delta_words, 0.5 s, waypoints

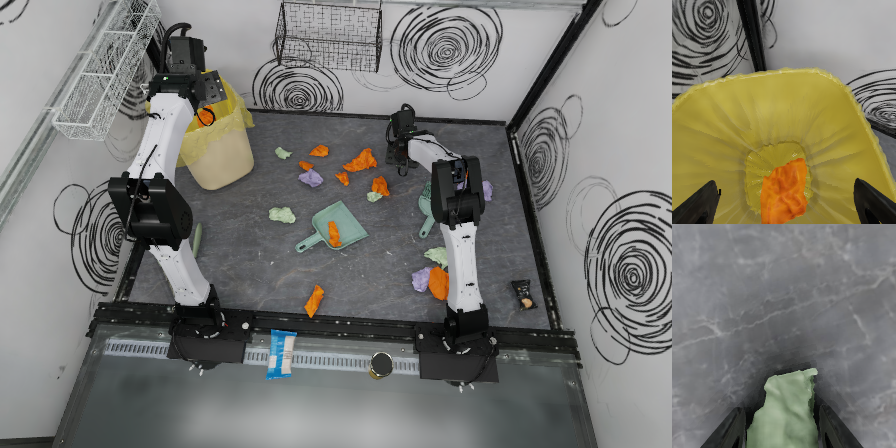R 219 931 752, 10 87 49, 98 0 -20, 47. L -346 642 722, -31 65 70, 91 -1 41, 86. Camera 945, 1 88 48, 100 -1 0

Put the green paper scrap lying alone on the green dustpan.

R right 3 down 2 near 8 tipnear 2 close 47 L right 77 up 45 near 4 tipaway 5 cw 10 tipleft 2 open 7
